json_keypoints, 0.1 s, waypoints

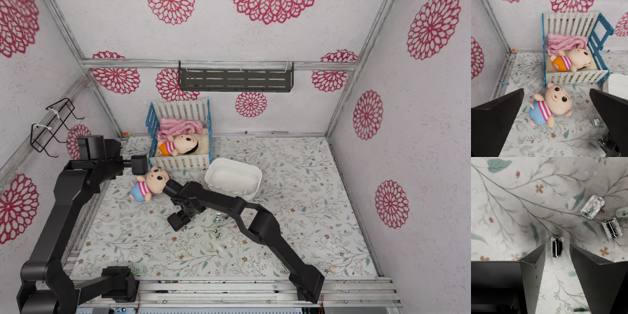R 268 113 22, 16 15 -98, 67 -74 0, 31. L 348 303 287, 77 -1 -63, -1 -100 1, 86. Camera -126 -65 881, 63 0 -77, -1 -100 0
{"right": {"points": [248.7, 95.4, 139.5, 250.7, 132.1, 22.4, 285.0, 94.0, 22.3]}, "left": {"points": [255.3, 304.3, 363.4, 347.7, 249.7, 288.0, 348.7, 355.7, 287.0]}}

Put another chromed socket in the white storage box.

{"right": {"points": [250.0, 96.8, 134.1, 251.7, 133.2, 16.9, 285.8, 95.2, 16.8]}, "left": {"points": [255.2, 304.2, 363.6, 347.6, 249.5, 288.2, 348.7, 355.5, 287.2]}}
